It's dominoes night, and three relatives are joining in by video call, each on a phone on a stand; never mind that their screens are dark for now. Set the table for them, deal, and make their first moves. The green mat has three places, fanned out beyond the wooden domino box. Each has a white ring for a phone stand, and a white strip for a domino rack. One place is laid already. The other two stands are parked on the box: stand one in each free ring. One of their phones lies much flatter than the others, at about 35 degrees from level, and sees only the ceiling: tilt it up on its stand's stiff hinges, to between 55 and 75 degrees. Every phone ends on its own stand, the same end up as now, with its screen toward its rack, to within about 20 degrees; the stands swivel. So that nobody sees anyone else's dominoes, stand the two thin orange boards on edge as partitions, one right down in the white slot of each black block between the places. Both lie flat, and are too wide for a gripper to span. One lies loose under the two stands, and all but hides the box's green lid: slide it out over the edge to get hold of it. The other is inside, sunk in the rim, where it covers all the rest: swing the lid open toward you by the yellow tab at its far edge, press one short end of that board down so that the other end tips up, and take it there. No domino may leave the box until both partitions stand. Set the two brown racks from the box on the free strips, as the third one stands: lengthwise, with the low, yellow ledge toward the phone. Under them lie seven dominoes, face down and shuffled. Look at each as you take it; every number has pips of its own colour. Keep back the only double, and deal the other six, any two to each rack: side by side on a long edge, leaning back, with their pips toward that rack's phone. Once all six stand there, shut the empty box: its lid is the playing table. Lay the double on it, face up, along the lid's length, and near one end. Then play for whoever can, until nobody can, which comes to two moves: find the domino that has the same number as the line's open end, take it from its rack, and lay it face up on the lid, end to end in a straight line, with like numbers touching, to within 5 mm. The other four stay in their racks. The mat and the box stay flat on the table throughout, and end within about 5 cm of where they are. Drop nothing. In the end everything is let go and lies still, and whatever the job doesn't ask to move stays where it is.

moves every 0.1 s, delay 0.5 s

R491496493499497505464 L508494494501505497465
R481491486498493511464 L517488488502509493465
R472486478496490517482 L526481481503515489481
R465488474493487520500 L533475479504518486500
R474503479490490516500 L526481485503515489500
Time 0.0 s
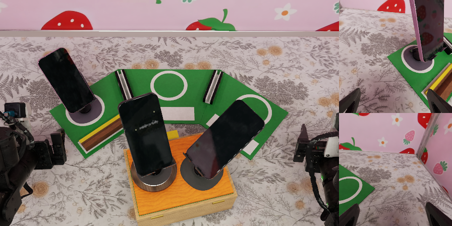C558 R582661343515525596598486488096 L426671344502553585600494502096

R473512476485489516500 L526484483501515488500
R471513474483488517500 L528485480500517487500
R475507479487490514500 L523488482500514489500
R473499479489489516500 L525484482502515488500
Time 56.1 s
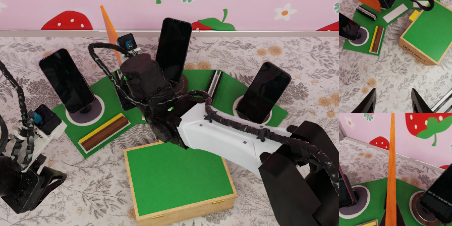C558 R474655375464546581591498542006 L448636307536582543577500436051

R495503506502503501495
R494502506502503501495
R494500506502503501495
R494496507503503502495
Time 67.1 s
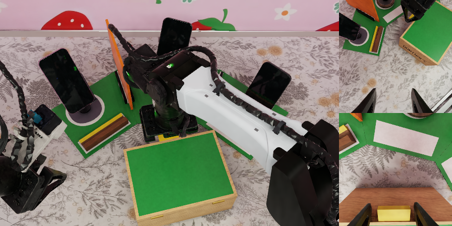C558 R496668342493599515597503525062 L448636307536582543577500436051

R502506498
R501505498
R500501500
hold
hold
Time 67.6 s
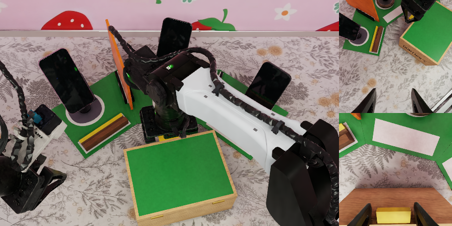C558 R497669342494599515597503525062 L448636307536582543577500436051

hold
R502500500500501499475
R502500500500501499475
R501500500500501499487
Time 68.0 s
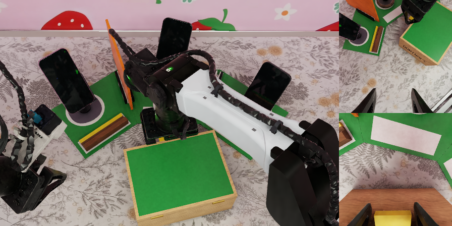C558 R497670342494599514597502525062 L448636307536582543577500436051

R501500500500500499493
R501500500500500499493
R501500501500501499493
R501489499501501499506
R502479498502501500500
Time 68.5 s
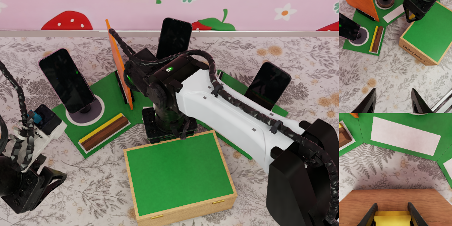C558 R497670342494599515597502524044 L448636307536582543577500436051

R503467496503501500500
R504456494504501500500
R505447490505501501500
R506442487506501501500
R507437482506501502500
R508432477506501503500
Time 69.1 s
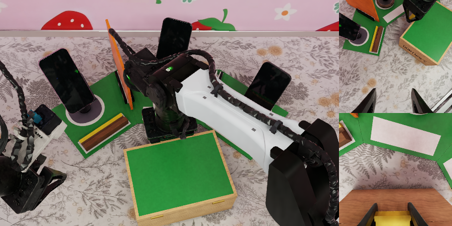C558 R497670342494599515597502524044 L448636307536582543577500436051

R509431472506501503500
R510435468505501503500
R511441465504501503500
R511447463503501503500
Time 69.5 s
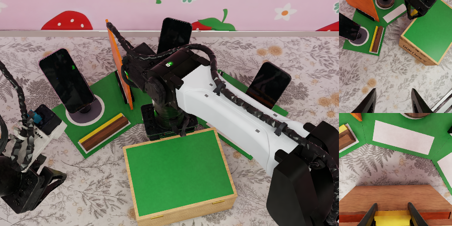C558 R497662341495598518597500525044 L448636307536582543577500436051

R512453460503500503500
R512457458502500503500
R513461455
R513465453500500502500
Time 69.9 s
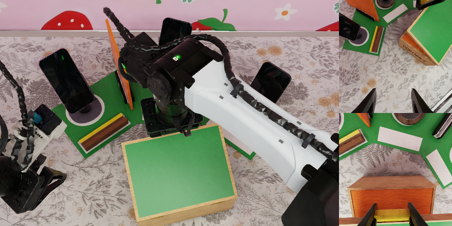C558 R498649336494597523597500524044 L448636307536582543577500436051

R514469451
R514472448499499502500
R515477446
R515481446498499501500
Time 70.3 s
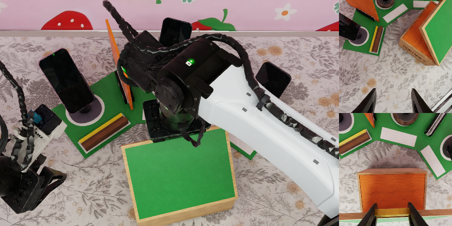C558 R500638327493595529597500523044 L448636307536582543577500436051

R515487446497499501500
R516491446497498501500
R516496446496498500500
R516500446495498500500
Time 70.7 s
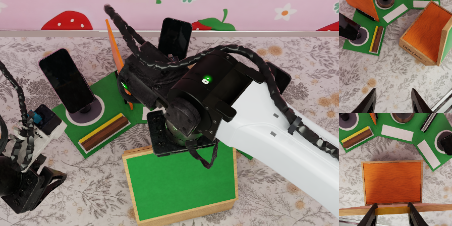C558 R502632319492594533597500522044 L448636307536582543577500436051

R516505447494498499500
R516509447493499499500
R515513448493499499500
R515517449493499499500
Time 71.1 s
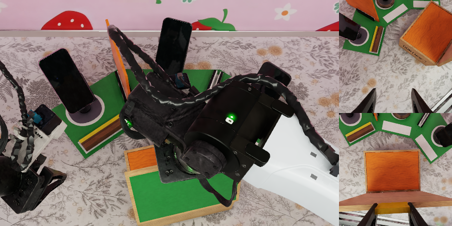C558 R506628306491592538597501522044 L448636307536582543577500436051

R515522450492499498500
R514525452492499498500
R513529455492500498500
R513532457492500497500
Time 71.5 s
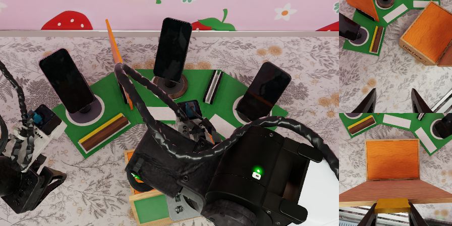C558 R508628294489591541597501523044 L448636307536582543577500436051

R512535461492501497500
R511538464492502497500
R510541468493502498500
R508542471494502498500
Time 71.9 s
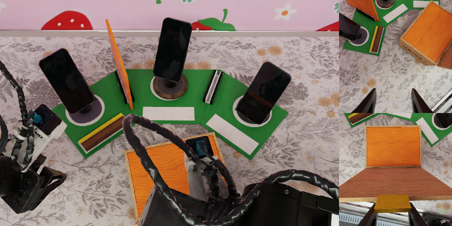C558 R511632282488590542597502525044 L448636307536582543577500436051

R507543476495502499500
R505541482497503499500
R504539487
R502536492501502502500
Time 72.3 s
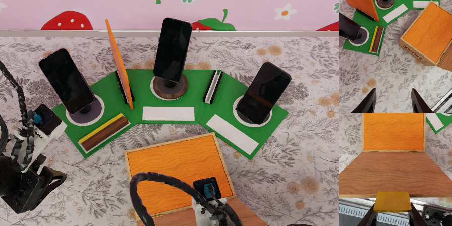C558 R514641270488592538596501527044 L448636307536582543577500436051

R500525497502502502500
R499522500503502502500
R498519501503502503500
R499521501503501503500
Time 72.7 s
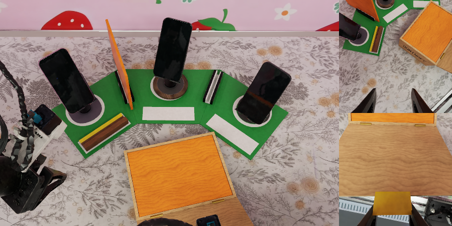C558 R517654262491594534597500526044 L448636307536582543577500436051

R498515503503501503500
R498512505503501503500
R498510505503501502500
R497510505503501502500
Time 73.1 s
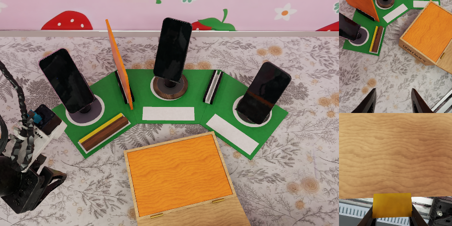C558 R517660260492594533597499525044 L448636307536582543577500436051

R497510506503501502500
R497509506503501503500
R497509506503500503500
R497507506504501503500
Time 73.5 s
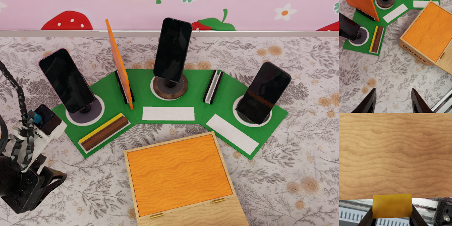C558 R518666259491594533597500525044 L448636307536582543577500436051

R497504506504501502500
R498501507504501502500
R498500507503501502500
R498500507503501502500
